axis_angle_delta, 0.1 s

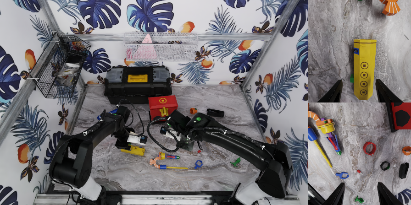R 239 -81 173, 31 -2 -95, 91 -29 31, 53. L 264 181 74, 1 -26 -96, -98 19 -6, 55. Camera -122 54 900, 63 1 -78, 1 -100 0

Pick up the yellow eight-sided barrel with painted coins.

right position: 0.0 -0.4 0.1; rotation: -0.41 -0.10 -0.90 0.9; gripper: 5.4
left position: -1.0 -0.1 -0.1; rotation: -0.23 0.94 -0.24 2.4; gripper: 5.5
